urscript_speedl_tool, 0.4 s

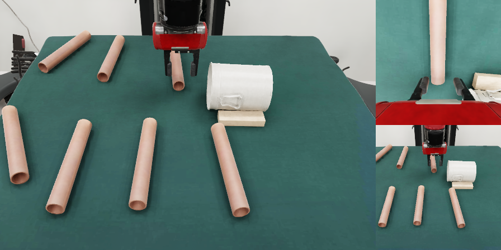R -7 360 558, 0 100 0, 100 0 9, 41. Camera 404, 2 68 73, 100 -3 0

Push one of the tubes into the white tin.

speedl(in_tool([0.000, 0.000, 0.044, 0.00, 0.00, 0.00]), a=5)
rq_move(0)
